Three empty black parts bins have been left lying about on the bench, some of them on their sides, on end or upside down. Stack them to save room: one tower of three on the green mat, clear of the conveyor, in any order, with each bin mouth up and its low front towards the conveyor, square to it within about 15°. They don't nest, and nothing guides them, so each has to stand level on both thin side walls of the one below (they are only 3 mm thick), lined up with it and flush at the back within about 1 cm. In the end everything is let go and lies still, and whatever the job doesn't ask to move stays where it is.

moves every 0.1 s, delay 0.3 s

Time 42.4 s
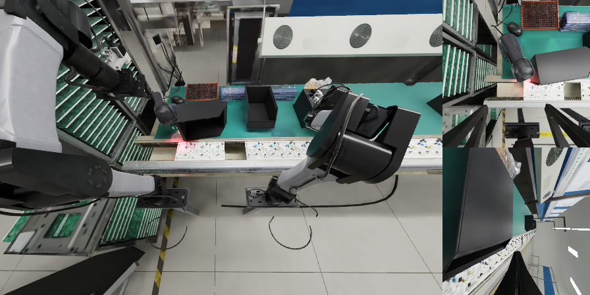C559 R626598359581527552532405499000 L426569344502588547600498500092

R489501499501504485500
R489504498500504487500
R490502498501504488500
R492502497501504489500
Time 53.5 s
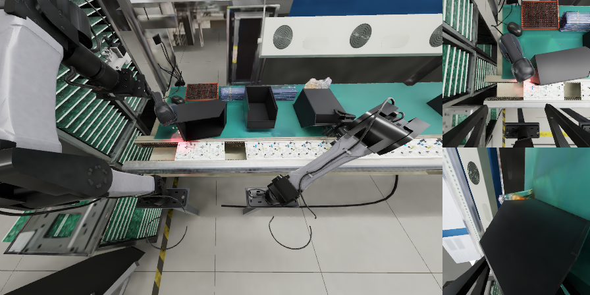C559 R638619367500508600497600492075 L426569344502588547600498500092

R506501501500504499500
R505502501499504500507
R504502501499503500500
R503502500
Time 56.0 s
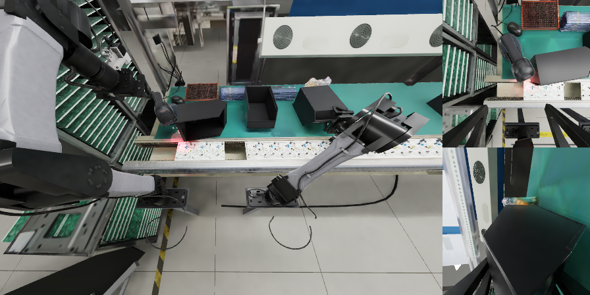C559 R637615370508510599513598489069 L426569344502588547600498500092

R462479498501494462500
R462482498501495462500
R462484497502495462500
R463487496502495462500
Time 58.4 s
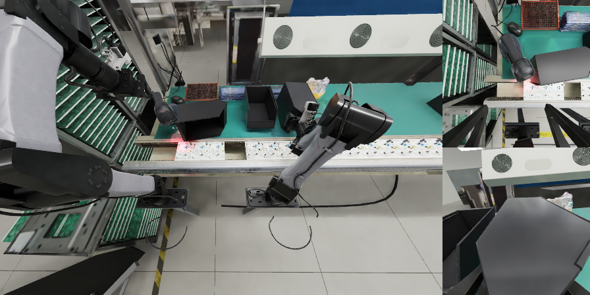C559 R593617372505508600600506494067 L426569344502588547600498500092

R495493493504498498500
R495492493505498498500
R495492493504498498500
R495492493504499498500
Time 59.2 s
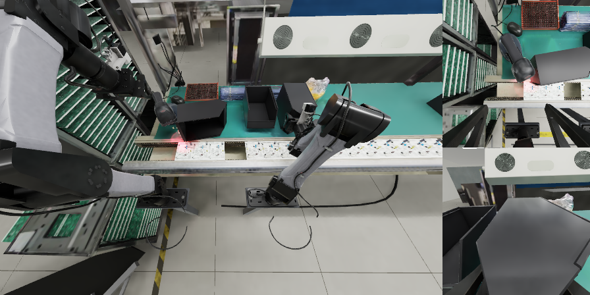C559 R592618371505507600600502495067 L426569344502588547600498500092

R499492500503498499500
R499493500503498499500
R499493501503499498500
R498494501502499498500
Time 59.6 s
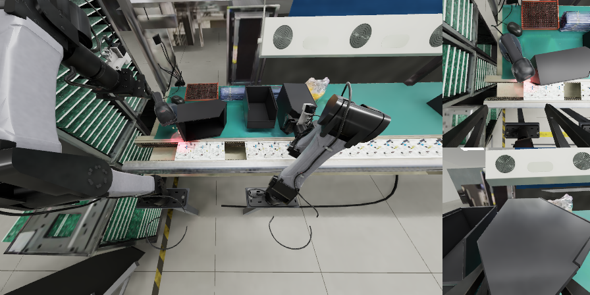C559 R591617370505506600600503494067 L426569344502588547600498500092

R498494501502499498500
R499495501
R499495501
R499496501
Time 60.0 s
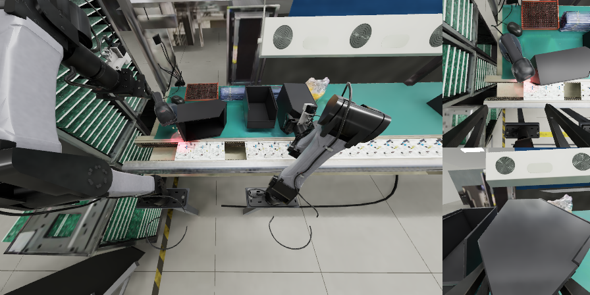C559 R591617370505506600600503495067 L426569344502588547600498500092

R499497501
R500498501
R500498501
hold
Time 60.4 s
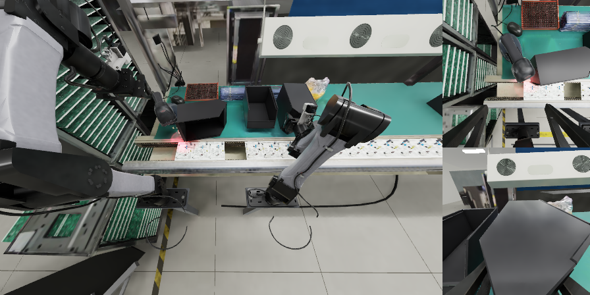C559 R591616370504505600600503495067 L426569344502588547600498500092

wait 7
R501499500500500499523
R501499500500500499523
R501500500500500500513
hold
hold
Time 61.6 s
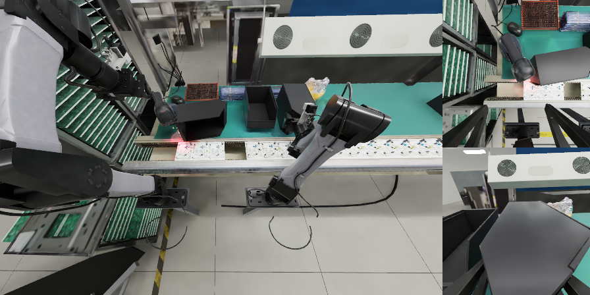C559 R591616370504504600600502496083 L426569344502588547600498500092

hold
R500500496
R500499490
R499497482
R498498474
R496499467
R495500464
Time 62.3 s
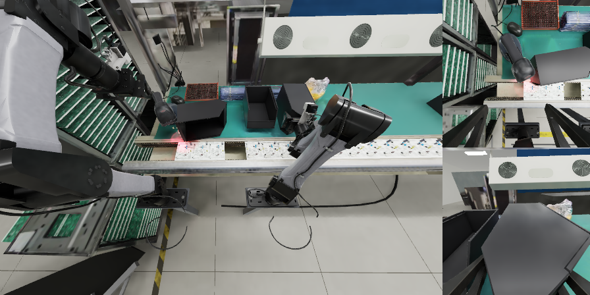C559 R591614370504503600600501496089 L426569344502588547600498500092

R493498460498497507500
R490499458498495513500
R490500465497493521500
R490505472496491529500
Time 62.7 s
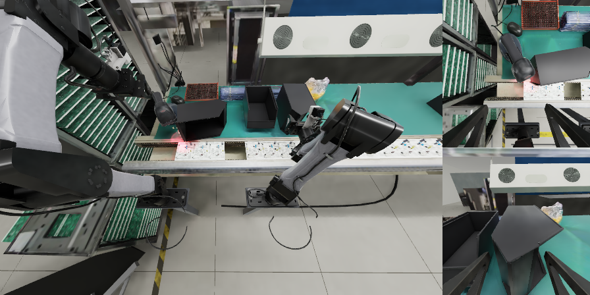C559 R592611360506501600600500494089 L426569344502588547600498500092

R491508482495489534500
R493511487494489538500
R495509492493489539460
R499504495494490538460
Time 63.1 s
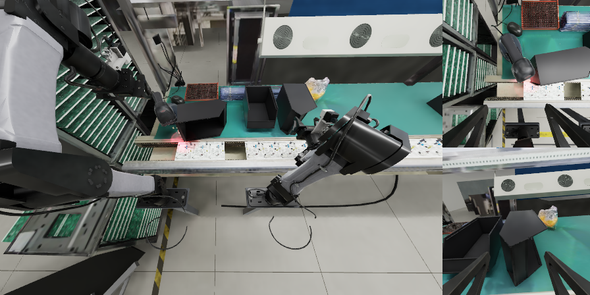C559 R593604350502497600600509498089 L426569344502588547600498500092

R502500498494490536470
R504501499494490537490
R506503500492491537495
R509504501492491538500
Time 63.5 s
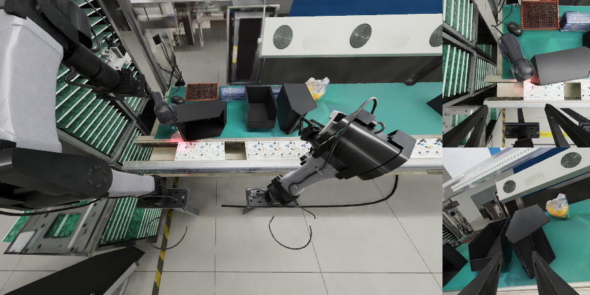C559 R593603347493499600593536507048 L426569344502588547600498500092

R512509503490492538500
R515514505489492539500
R517519506488492540500
R518521507487493540500
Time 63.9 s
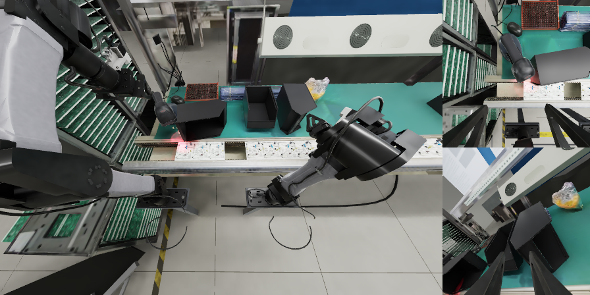C559 R596598348485498599581558514041 L426569344502588547600498500092

R518521507487493540500
R519520507487493539500
R519521507487493539500
R519521508486493539500
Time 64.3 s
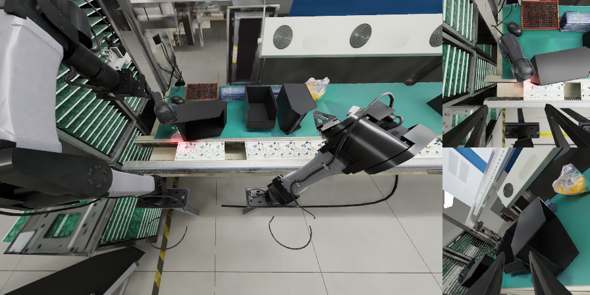C559 R601598350477499597562577515041 L426569344502588547600498500092

R515521510486493538500
R512520511487494535500
R508521511488495532500
R504521507489496526500
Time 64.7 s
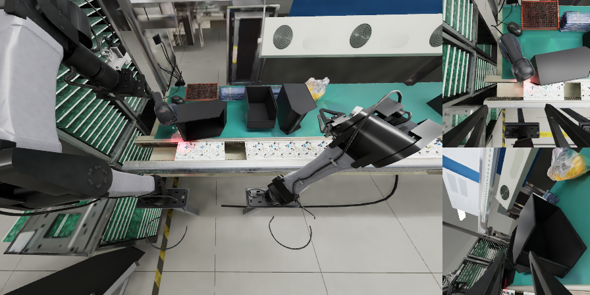C559 R608599354471499596539591512041 L426569344502588547600498500092

R502519507491496522500
R500517509492496519500
R500518511492496519500
R499518512492496518500
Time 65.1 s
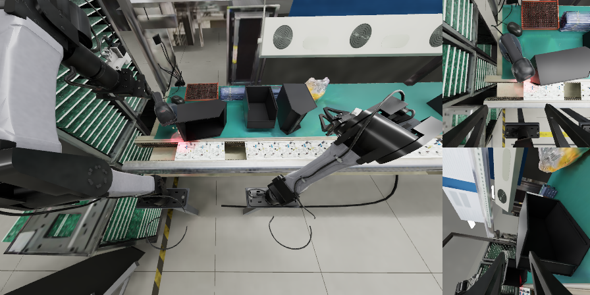C559 R612600356468500595520598507041 L426569344502588547600498500092

R500517512492497517500
R500518510492497516500
R499519507493498515500
R499520505493498514500
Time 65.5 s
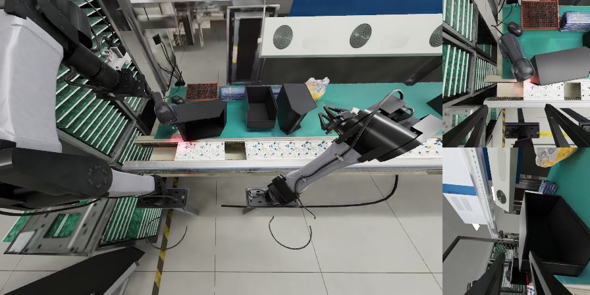C559 R612600358465499594511599505041 L426569344502588547600498500092

R498521503494499512500
R498518503495499510500
R498518503495499510500
R498516503495499508500
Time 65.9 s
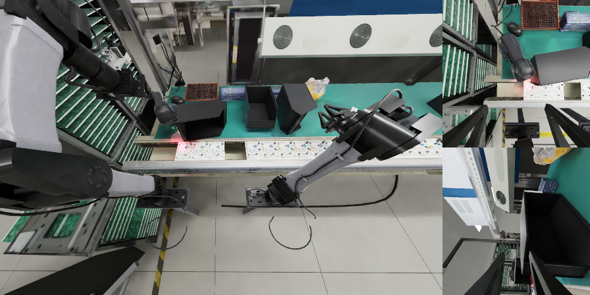C559 R613600360464499593506600503041 L426569344502588547600498500092

R498510502497499505500
R499505500498500503500
R500502500
hold
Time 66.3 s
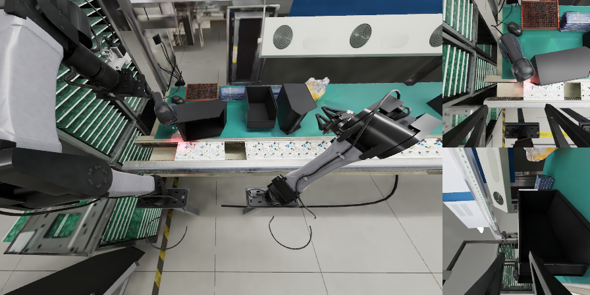C559 R612604360463500593499600499041 L426569344502588547600498500092

hold
hold
hold
hold
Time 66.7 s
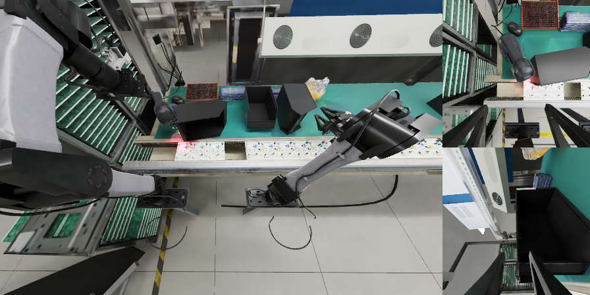C559 R612604360463501593497600498041 L426569344502588547600498500092

R497500511
R494500523501501499500
R491500533
R492498538501503498500
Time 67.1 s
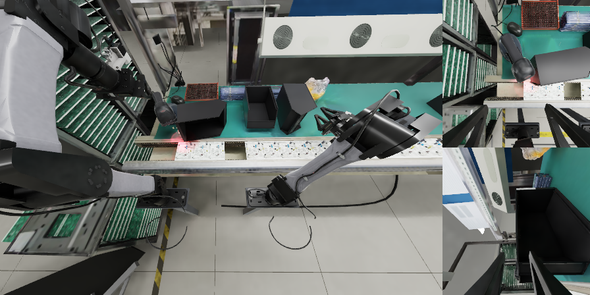C559 R612604361463501593497600498041 L426569344502588547600498500092

R498494533502505498500
R501492527502506497500
R506493516502506498489
R508494509502505498489
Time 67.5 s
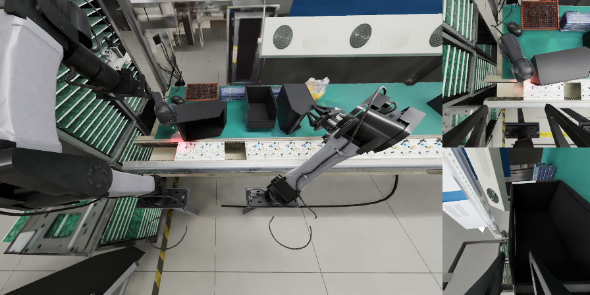C559 R606606370459502591496600497041 L426569344502588547600498500092

R509494505502505499494
R508495503502504499500
R507494503502503498500
R506494503503503498500
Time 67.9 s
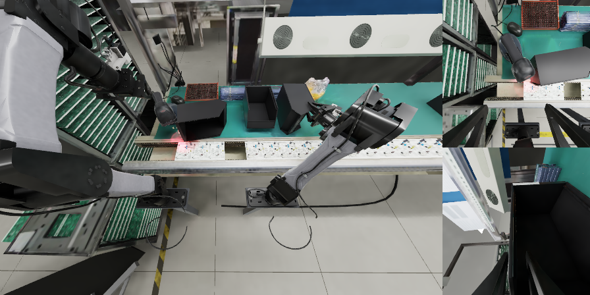C559 R605606374461502592497600497030 L426569344502588547600498500092

R505494502502503498484
R504496501502502499484
R502498500501501499491
hold
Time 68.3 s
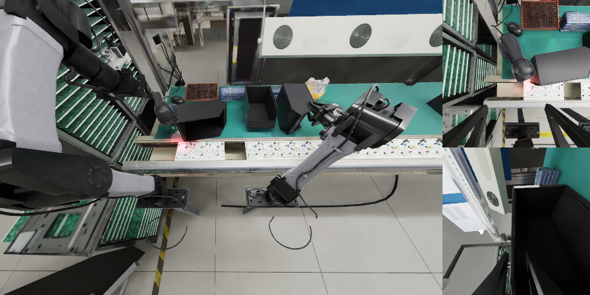C559 R606606375462501593497600497026 L426569344502588547600498500092

hold
hold
R500500500500500500486
R500500500500500500486
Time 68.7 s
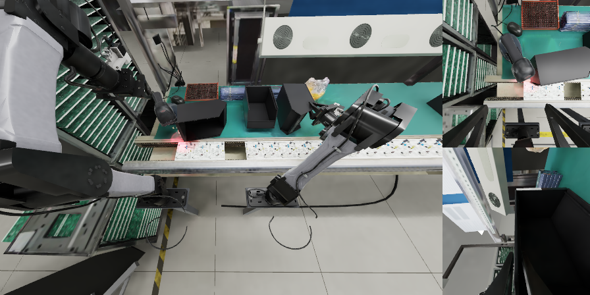C559 R607605375464501593498600499014 L426569344502588547600498500092

hold
hold
hold
R500492500
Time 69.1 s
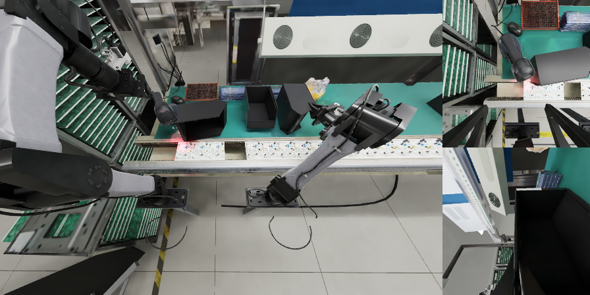C559 R607605375464500593498600499004 L426569344502588547600498500092

R500484500
R501471499501500497497
R502458498501501494497
R501445495504502487497
R500435492507503479497
R494430493509503473497
R490433494509503471497
R485440499508503471497
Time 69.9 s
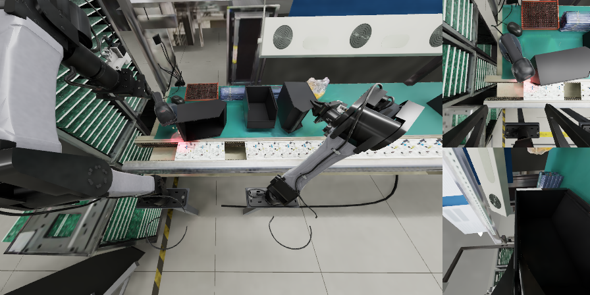C559 R607600376465503593500600497004 L426569344502588547600498500092

R481446504508503471497
R474451510507502471497
R470452512507502470497
R469450512507502468497
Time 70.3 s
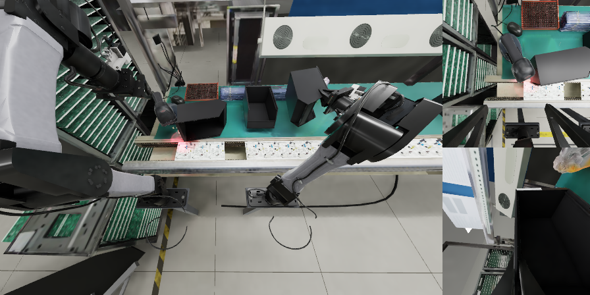C559 R607585375471506595523597501004 L426569344502588547600498500092

R470448511508503467497
R467447509509503466497
R465448508509502465497
R461450505509502465497
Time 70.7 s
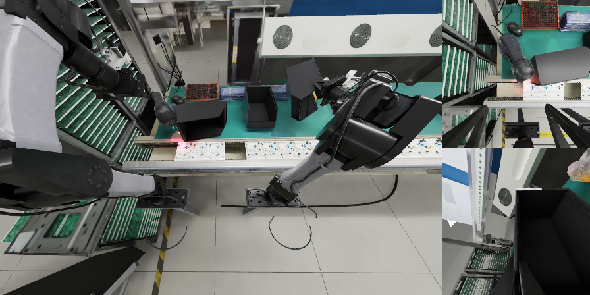C559 R599580381474513596543590500004 L426569344502588547600498500092

R460449503509501465497
R459450499509501465497
R459448498509501465497
R460448496510500465497
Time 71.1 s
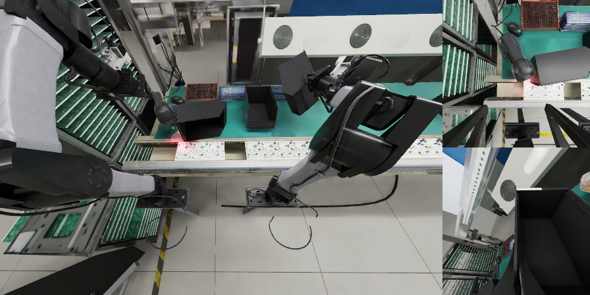C559 R588576386478521595563577498004 L426569344502588547600498500092

R461448495511500465497
R461450494511500465497
R462451493511500465497
R461452492511500466497
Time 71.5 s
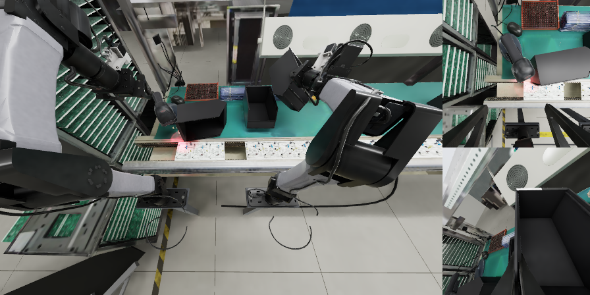C559 R573574388482530594581559497004 L426569344502588547600498500092

R462454491512500467497
R478452491513501475497
R482458490513502478497
R482464489512502479497
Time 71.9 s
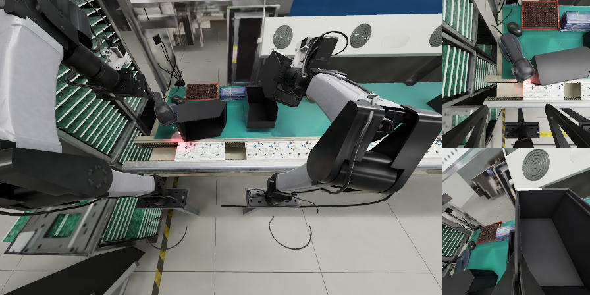C559 R557575387485539591594535500004 L426569344502588547600498500092

R481467489512502480497
R479472489512501483497
R486478489511502487497
R492482491511503489497
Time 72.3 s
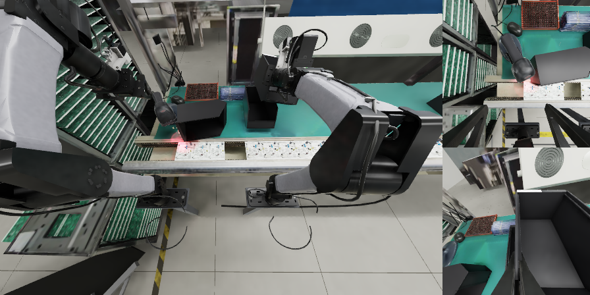C559 R548577386491544589599517501004 L426569344502588547600498500092

R495478493511503491497
R498471495513502493497
R499471496513502495497
R499472496514501497497
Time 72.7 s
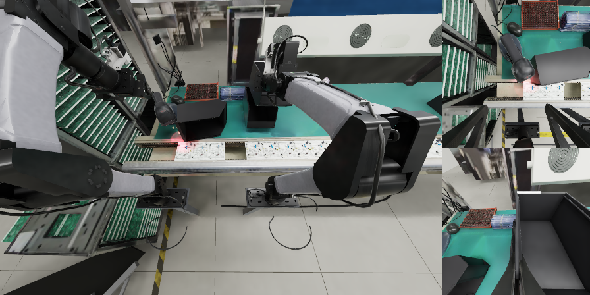C559 R541581384495548588600506502004 L426569344502588547600498500092

R498473497514501498497
R497474497513501498497
R496475497513501499497
R496476497512500499497
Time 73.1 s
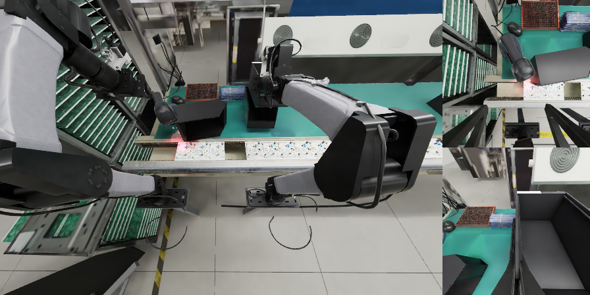C559 R540583383498548588600502502004 L426569344502588547600498500092

R497475498512500500497
R498474497511500500497
R498474497511499500497
R498474497511499500497
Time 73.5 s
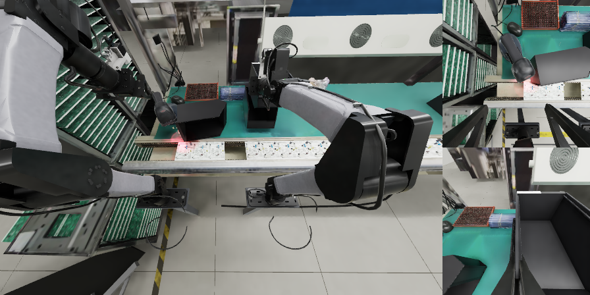C559 R539584383499546589600500501004 L426569344502588547600498500092

R498473497511499500497
R498473497511499500497
R498473498511499500497
R499474501510500500497
R500477503509500500497
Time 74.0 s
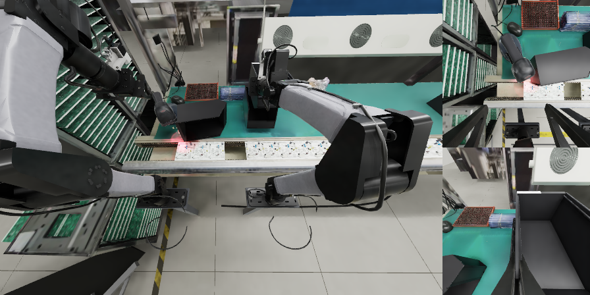C559 R539584383499546589600500501004 L426569344502588547600498500092

R501483504507500500497
R502489503504501500497
R501494502
R502497501
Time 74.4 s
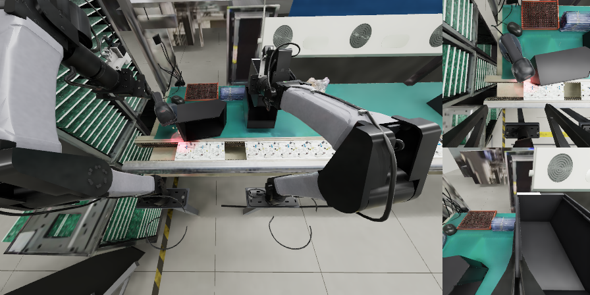C559 R538580382498540592600501502004 L426569344502588547600498500092

R501498501
R500498501
R500498501
R500498501
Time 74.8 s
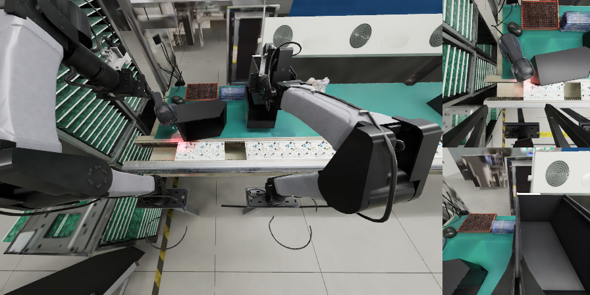C559 R538578382499538592600500501004 L426569344502588547600498500092

R500498501
R500498501
hold
R500498501
R500498501
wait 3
R500502500
R500502500
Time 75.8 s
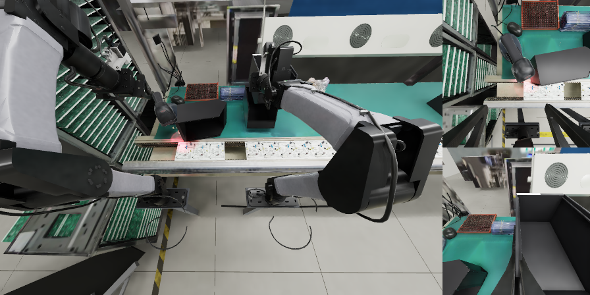C559 R538577383499537593600500501004 L426569344502588547600498500092

R493506499501500499497
R488509498502500498497
R486511498
R490517498
R497522498500502499497
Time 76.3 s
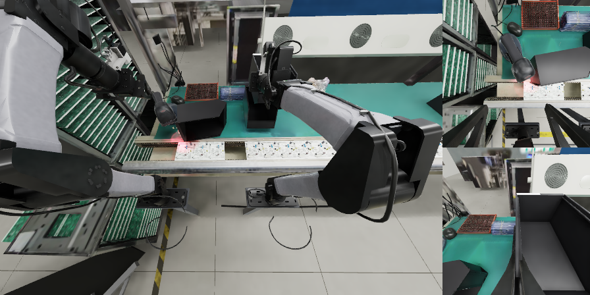C559 R538577383499537593600500501004 L426569344502588547600498500092

R500523498
R500523498
R500522499
R500521499
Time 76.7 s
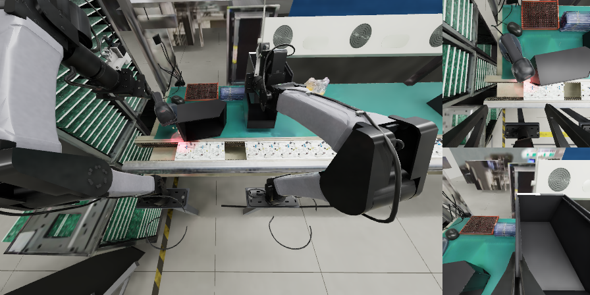C559 R534577382499534594600499502004 L426569344502588547600498500092

R500523499
R500525499
R499525499
R500524499
